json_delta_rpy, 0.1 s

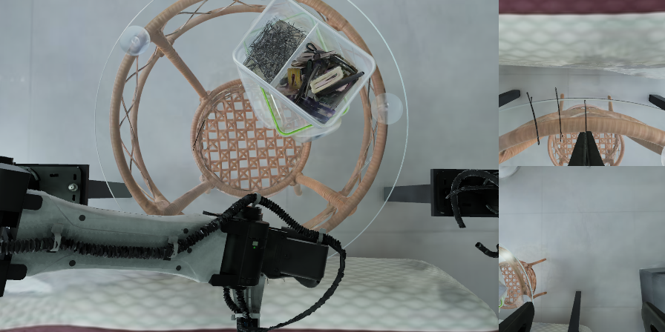R 271 -442 317, 48 0 -88, 1 -100 0, 94. L -117 11 27, -30 -3 -95, -2 100 -2, 1. Camera -9 4 704, 7 2 -100, 1 -100 -2

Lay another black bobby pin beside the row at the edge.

{"left": {"position": {"x": -1.5, "y": 0.9, "z": -1.5}, "rotation": {"roll": 0.3, "pitch": 0.4, "yaw": 0.1}, "grip": 0.00}}
